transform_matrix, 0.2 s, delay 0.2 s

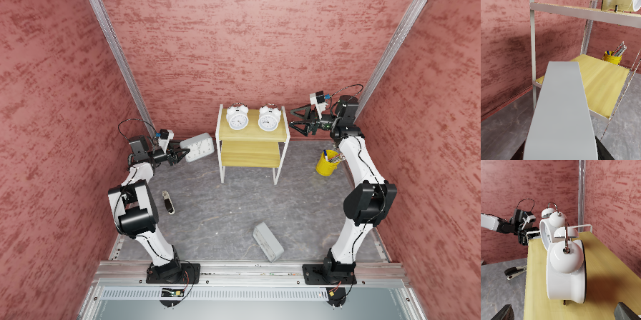R 465 -148 410, 21 98 -5, 98 -21 -4, 76. L 450 296 246, 52 -85 -10, -84 -53 11, 42. Camera -138 66 881, 64 -2 -77, 0 -100 2
right matrix: 0.053 0.977 0.208 0.465 0.038 -0.210 0.977 -0.148 0.998 -0.044 -0.048 0.410; gripper: 0.076
left matrix: 0.148 -0.839 0.524 0.450 -0.030 -0.533 -0.845 0.296 0.988 0.110 -0.104 0.246; gripper: 0.042

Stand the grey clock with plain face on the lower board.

right matrix: 0.033 0.974 0.223 0.462 0.041 -0.225 0.974 -0.148 0.999 -0.023 -0.047 0.418
left matrix: 0.140 -0.859 0.493 0.466 -0.027 -0.501 -0.865 0.292 0.990 0.108 -0.093 0.262; gripper: 0.000
